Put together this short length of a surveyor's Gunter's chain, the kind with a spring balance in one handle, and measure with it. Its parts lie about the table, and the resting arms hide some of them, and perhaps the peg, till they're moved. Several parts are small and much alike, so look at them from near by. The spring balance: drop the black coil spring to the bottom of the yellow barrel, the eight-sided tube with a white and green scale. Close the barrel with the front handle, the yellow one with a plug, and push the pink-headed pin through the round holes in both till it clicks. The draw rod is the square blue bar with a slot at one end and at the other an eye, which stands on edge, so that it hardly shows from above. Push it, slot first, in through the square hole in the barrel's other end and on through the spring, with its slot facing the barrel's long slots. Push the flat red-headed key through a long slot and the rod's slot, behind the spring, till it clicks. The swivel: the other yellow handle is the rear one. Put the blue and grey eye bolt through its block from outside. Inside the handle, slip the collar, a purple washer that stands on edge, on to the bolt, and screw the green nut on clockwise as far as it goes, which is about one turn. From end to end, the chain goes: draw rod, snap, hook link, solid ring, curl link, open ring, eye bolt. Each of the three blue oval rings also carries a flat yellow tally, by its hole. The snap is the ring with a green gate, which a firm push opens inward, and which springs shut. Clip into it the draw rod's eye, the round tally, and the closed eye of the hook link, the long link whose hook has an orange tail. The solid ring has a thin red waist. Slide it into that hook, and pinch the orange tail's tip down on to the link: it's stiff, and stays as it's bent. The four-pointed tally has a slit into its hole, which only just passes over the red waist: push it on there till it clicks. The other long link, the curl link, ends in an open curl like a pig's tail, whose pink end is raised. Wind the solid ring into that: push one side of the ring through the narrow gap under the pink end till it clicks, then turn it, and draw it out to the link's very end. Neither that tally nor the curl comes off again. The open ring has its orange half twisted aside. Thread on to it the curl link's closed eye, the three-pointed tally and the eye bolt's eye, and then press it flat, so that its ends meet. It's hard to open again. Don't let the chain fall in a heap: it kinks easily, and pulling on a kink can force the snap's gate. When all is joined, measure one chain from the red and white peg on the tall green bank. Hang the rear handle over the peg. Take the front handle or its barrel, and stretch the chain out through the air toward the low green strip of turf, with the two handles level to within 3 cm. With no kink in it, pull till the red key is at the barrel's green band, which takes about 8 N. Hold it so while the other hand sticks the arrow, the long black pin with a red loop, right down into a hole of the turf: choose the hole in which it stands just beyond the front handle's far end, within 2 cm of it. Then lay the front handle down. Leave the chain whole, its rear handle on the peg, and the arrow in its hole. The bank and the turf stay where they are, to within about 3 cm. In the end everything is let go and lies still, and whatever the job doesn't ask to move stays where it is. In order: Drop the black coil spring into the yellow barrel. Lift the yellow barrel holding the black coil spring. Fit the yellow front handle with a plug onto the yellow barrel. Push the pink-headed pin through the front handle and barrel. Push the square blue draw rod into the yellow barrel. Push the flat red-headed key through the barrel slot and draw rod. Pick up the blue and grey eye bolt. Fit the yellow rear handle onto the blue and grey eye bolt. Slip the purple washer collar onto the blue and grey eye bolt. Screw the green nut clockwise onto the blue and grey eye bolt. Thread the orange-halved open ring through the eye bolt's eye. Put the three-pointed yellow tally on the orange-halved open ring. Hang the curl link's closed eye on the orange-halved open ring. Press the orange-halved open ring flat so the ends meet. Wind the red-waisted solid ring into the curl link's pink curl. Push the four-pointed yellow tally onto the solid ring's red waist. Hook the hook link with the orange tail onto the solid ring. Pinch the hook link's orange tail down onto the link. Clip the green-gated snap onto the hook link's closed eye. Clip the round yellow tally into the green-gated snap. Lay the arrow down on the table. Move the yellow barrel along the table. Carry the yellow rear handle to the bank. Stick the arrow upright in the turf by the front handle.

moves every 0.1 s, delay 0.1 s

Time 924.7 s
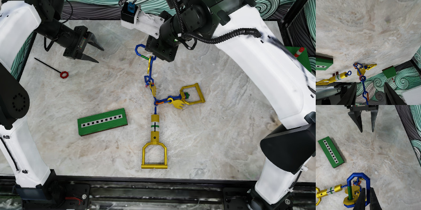C565 R491608344443578527529488595006 L446640362556582505538469587041

R491494498491493519496 L457533518503500519500
R492492497491493519496 L454532517502500520500
R493491496491492520496 L452531517502501520500
R494491496491492519496 L453530516502501519500
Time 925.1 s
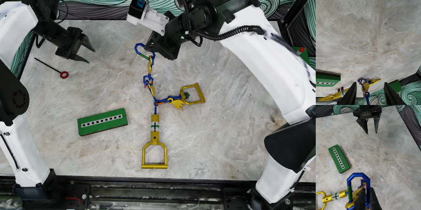C565 R491609344431570519526500597006 L435647367541591510543472586041

R496489496491492520496 L451529514501501520500
R497488495492492520496 L449529513501500521500
R498489493492491519496 L451527513500500520500
R500487493492491520496 L449527512500500521500
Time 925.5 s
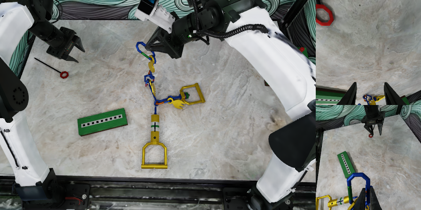C565 R492609345421561511521511597006 L423651371525596513547476585041

R501484493492490521496 L447526511499500521500
R502485492492491520496 L449525509498500521500
R504484491492490520496 L446523509498500521500
R505483490493490520496 L447522507497500521500
